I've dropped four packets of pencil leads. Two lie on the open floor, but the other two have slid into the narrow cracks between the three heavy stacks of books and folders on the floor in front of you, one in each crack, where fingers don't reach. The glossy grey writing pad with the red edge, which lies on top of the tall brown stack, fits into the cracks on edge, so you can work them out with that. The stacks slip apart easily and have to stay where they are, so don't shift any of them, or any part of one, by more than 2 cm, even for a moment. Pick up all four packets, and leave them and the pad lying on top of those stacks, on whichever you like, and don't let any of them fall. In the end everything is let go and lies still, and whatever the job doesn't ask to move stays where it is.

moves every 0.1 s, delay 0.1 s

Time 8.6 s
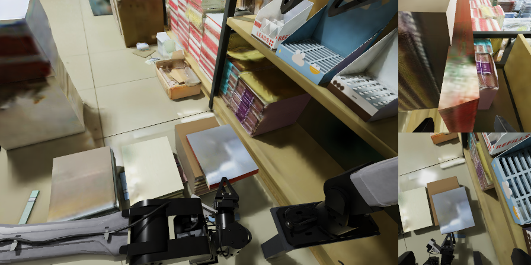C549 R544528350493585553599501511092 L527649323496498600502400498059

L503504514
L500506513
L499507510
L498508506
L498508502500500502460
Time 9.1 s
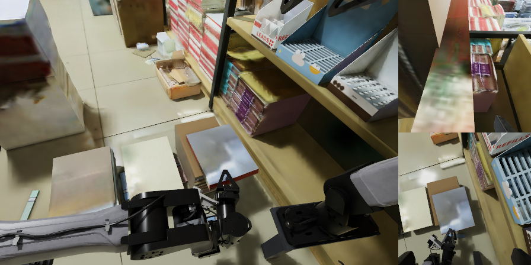C549 R544528350493585553599501511092 L528648328497498600500400498059

L499508500500500502460
L498509500500500502460
L497508500500500501477
L496507500500500501477
L496505500500500501477
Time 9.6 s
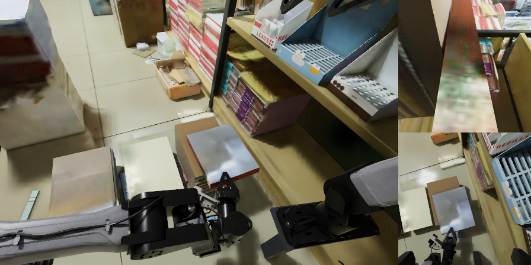C549 R544528350493585553599501511092 L528649328497498600501400498023

L496495500
L496486500
L496474499
L499461499
L504454500
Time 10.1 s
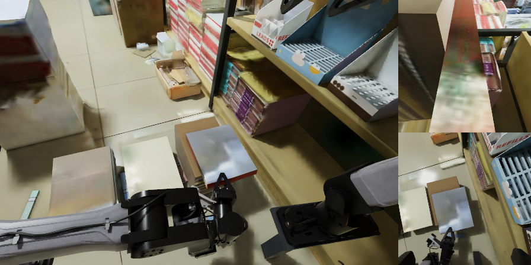C549 R544528350493585553599501511092 L526650328499499600505400499023

L508450501501498495490
L512453502502498492490
L514456502503498490490
L514459502503498489490
L513461502503498489490
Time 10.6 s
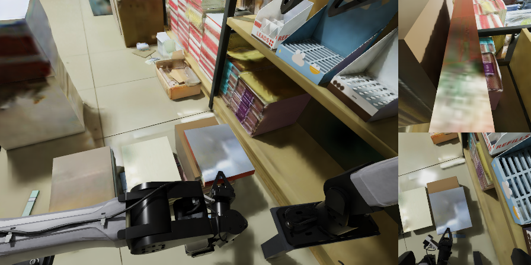C549 R544528350493585553599501511092 L524646328500501600512401501023

L513461502503498489490
L513461502503498488490
L512462502502498489490
L510467501502498489490
L506476501502498491490
